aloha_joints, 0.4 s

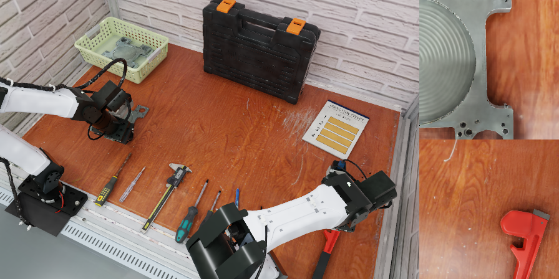R joints -44 60 47 -60 -19 -47, 197 -397 121, 41 8 -91, 18 -98 0, 55. L joints -20 75 32 -25 -8 -21, 252 237 20, 38 0 -92, 3 -100 1, 65. Camera -236 -295 882, 55 25 -80, 42 -91 0
[-0.357, 1.301, 0.554, -0.438, -0.138, -0.361, 0.71, -0.767, 1.046, 0.819, -1.042, -0.331, -0.817, 0.60]

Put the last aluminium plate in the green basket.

[-0.357, 1.312, 0.545, -0.414, -0.156, -0.370, 0.71, -0.767, 1.046, 0.819, -1.042, -0.331, -0.817, 0.61]
